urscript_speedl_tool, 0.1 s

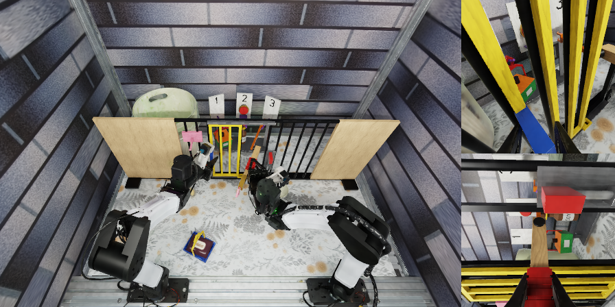R 95 678 518, -13 3 99, 2 100 -2, 23. L -65 682 552, 51 20 84, 82 18 -54, 34. Camera 886, 1 77 64, 100 -1 0

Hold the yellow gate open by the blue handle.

speedl(in_tool([0.000, 0.000, 0.000, -0.01, 0.00, -0.03]), a=5) # right
rq_move(255) # right
speedl(in_tool([0.000, 0.000, 0.000, 0.00, 0.00, 0.00]), a=5) # left
rq_move(168) # left
